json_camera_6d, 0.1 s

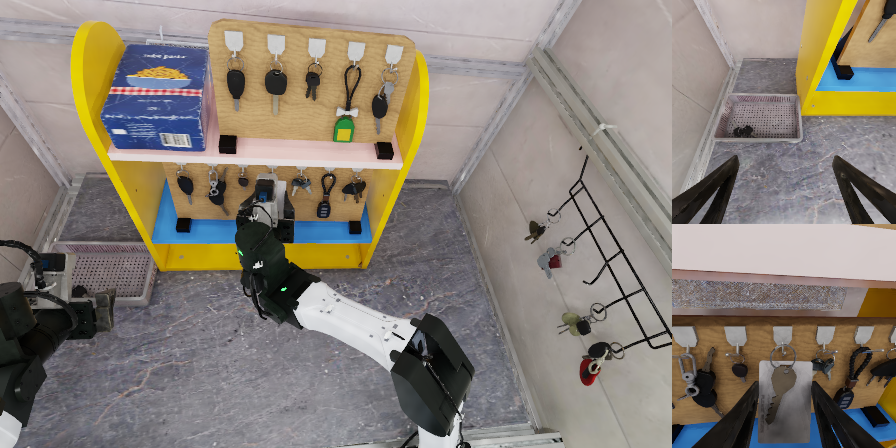R -127 -55 715, 1 -79 61, 99 7 8, 53. L -452 127 653, -15 -31 94, 99 1 16, 92. Camera 861, 14 -57 -81
{"right": {"position": [-0.127, -0.055, 0.715], "rotation": [0.108, -0.606, -0.788, 0.994, 0.071, 0.082], "gripper": 0.053}, "left": {"position": [-0.452, 0.127, 0.653], "rotation": [0.063, -0.950, -0.307, 0.987, 0.014, 0.158], "gripper": 0.092}}

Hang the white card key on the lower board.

{"right": {"position": [-0.127, -0.055, 0.715], "rotation": [0.110, -0.604, -0.789, 0.994, 0.072, 0.084], "gripper": 0.048}, "left": {"position": [-0.452, 0.127, 0.653], "rotation": [0.062, -0.949, -0.308, 0.987, 0.013, 0.159], "gripper": 0.093}}
